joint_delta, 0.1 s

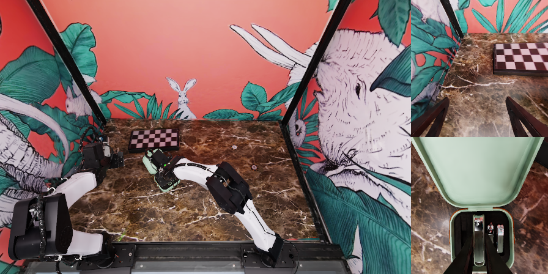R joints 55 132 101 -33 5 14, 330 127 32, 32 29 -90, 62 -78 -3, 17. L joints 5 81 40 5 -5 5, 390 380 125, 76 21 -61, 18 -98 -12, 91. Camera -105 -49 869, 64 -2 -77, -1 -100 2

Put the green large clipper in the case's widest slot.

R501500506488494497495
